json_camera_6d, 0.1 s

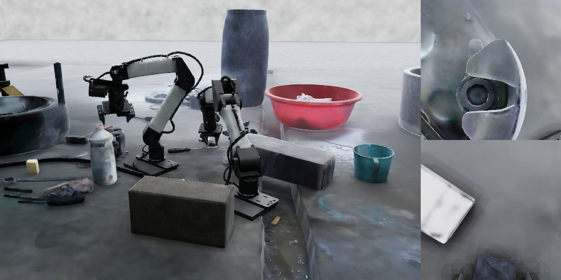R 8 13 1720, 9 78 61, 97 6 -22, 44. L -390 -79 1503, -22 61 76, 92 -12 37, 92. Camera 558, 0 -95 -31
{"right": {"position": [0.008, 0.013, 1.720], "rotation": [0.209, -0.618, 0.758, 0.974, 0.062, -0.217], "gripper": 0.044}, "left": {"position": [-0.390, -0.079, 1.503], "rotation": [-0.321, -0.779, 0.539, 0.921, -0.124, 0.369], "gripper": 0.092}}

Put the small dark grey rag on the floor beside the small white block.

{"right": {"position": [0.008, 0.013, 1.720], "rotation": [0.209, -0.618, 0.758, 0.974, 0.062, -0.217], "gripper": 0.045}, "left": {"position": [-0.418, -0.067, 1.515], "rotation": [-0.309, -0.793, 0.525, 0.901, -0.067, 0.429], "gripper": 0.093}}
